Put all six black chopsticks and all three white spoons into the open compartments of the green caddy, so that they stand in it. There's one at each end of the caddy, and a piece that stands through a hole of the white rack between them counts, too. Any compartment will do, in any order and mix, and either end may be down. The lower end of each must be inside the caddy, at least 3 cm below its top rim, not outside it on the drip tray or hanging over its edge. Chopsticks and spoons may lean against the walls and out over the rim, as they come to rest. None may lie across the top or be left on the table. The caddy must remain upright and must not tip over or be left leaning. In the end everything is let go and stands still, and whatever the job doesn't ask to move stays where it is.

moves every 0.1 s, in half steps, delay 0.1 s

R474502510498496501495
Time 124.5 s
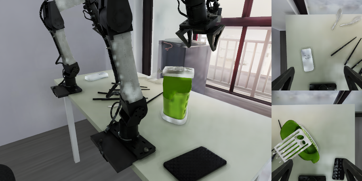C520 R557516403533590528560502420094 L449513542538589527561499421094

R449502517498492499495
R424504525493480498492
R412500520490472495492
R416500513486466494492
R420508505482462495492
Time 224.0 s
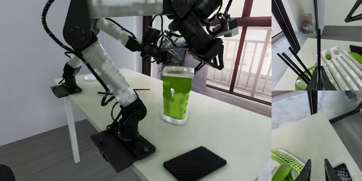C520 R566528384568572514521500402025 L550535435578524442439506421005

L502496506498502494500
L502498506499502496521
L502498506499502496521
L502498506499502496513
L502502506
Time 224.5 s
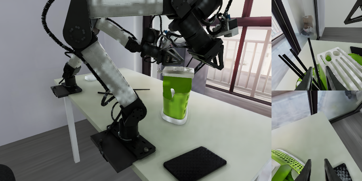C520 R566528384568572514521500402025 L550534435578521442439507421025

L502502506
L501504504
R480500518 L482496516
R463500536501500504500 L465490529
R447502552500502506500 L449480545501498502500
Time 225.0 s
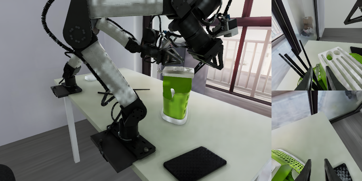C520 R565528388568572517523500403025 L548536438578522441438506421025

R434502545501510510500 L443458555500494500500
R429502536498518515500 L442454557500490500500
R429504528497524518500 L441462555499486502500
R430508523496528522500 L442480557499480511500
R433520520493530527500 L444496563499472517500
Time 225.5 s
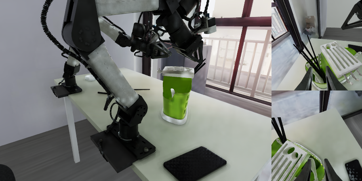C520 R553526403563575521526505404025 L536527449581521445442506418025

R434526518490530530500 L447502568500466521500
R434526516490530530500 L447508574499462523500
R433522514490530528500 L448512578500460527500
R433522514489528526500 L447518581498460530500
R433522514487528527500 L447522581498458530500
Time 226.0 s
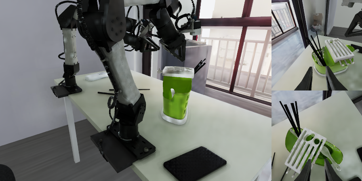C520 R542528414551584518519509402025 L525523459587525457456502410025

R433522514487526525500 L445528581498458530500
R435522513485526525500 L443530582499458532500
R435522513485524525500 L441530582499458532500
R436524515485524525500 L439530583499458532500
R432526516485522527500 L437532584499458532500
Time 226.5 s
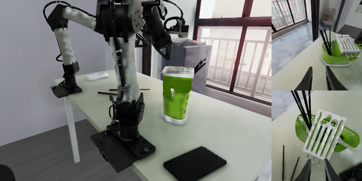C520 R531529426540591514509511401025 L514520472591533476475497403025

R430530517486520529500 L437536584500458534500
R428530517486518529500 L435538584500458534500
R428530517486518529500 L433538583500458534500
R427532520484518530500 L431538583500460534500
R428534517484518530500 L429538582500460534500
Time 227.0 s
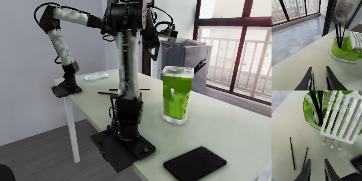C520 R519532438527596512500513401025 L503519486591542495497493400025

R430536517482516530500 L429536582500460534500
R429540515482516530500 L428532580499460532500
R430540517482516530500 L428526580499460532500
R430544517481514529500 L428518580500460529500
R432548518483514528500 L429510578500460527500
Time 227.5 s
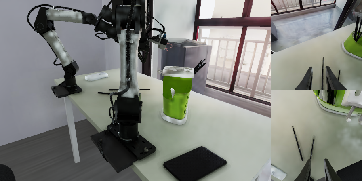C520 R507537449511599511491512401025 L491523500583554513520492402025

R435552520485514527500 L429504578499460525500
R438554523488514529500 L427504576499462525500
R439558527488514529500 L425506577499462525500
R441564526488514529500 L424508575499462525500
R444572523488514529500 L424508573501464525500
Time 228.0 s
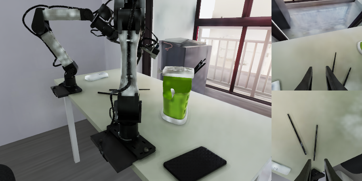C520 R496547458495600508483508402025 L478523516571564530544494410025

R447576518489512526500 L423508571501466525500
R452588508487510525500 L423508569501472523500
R456598499484508522500 L425508569502478520500
R467578489484506515500 L446506543503488516500
R473574485484504511500 L455508530502498512500
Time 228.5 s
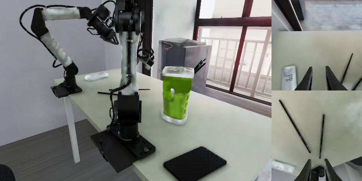C520 R490559465484598510477507403025 L465525531557569544562498422025

R476570482486504508500 L463514522500504513500
R479574477483504507500 L460520527500504513500
R481566472481502506500 L471524515498506513500
R485560471481502506500 L483530499496508514500
R486554469483502505500 L489528493497508511500
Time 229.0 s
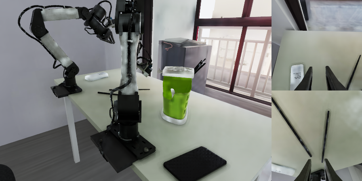C520 R488566468482598512476508403025 L460524537557569545563499423025

R487556462480502504500 L490528495497506511500
R488556460478502504500 L489524497497504511500
R488554460478500504500 L492518500498504509500
R488552460480500504500 L492518500498504509500
R488552460480500504500 L492518500498504509500
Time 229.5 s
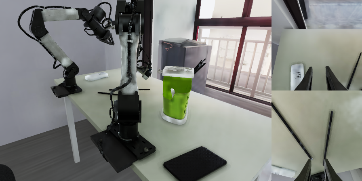C520 R488570469482597513475509403025 L460526536556570544562499421025

R487550458478500504500 L494516500498502509500
R487544458478500504500 L496514499500502506500
R489538455478500502500 L496514499500502506500
R489536455478500502500 L496512499500502506500
R488534453478500502500 L496508499500502506500
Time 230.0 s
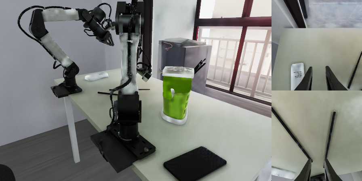C520 R488572469481597514475509404025 L459528536556571543562499421025

R490534453478500502500 L496508499500502506500
R492530459480500502500 L498508501
R495518468484502503500 L498508501
R498506478490502501500 L496508499
R497500484494500502500 L496508499
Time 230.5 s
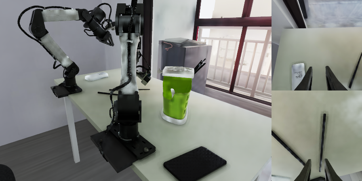C520 R487576465481598507475502403025 L459528536556571543561501420025

R499498490 L498508501
R501498496 L498506501
R500496500 L498504501
R500496500
hold
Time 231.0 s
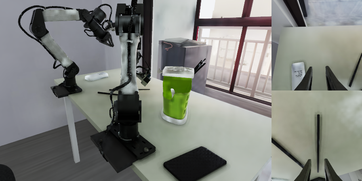C520 R486577463480598504475499403025 L459529536554573542560501420025

hold
R501496502
R501496502
R501496502
R501496502
R501496502
R501496502
R499508502
R498518501
R497534503
R497544509
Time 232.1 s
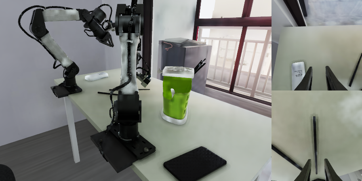C520 R486579461480598502475497403025 L459529536554573542560501420025

R496546516506500500500
R498546520506500500500
R498538521
R499534517
R498528515
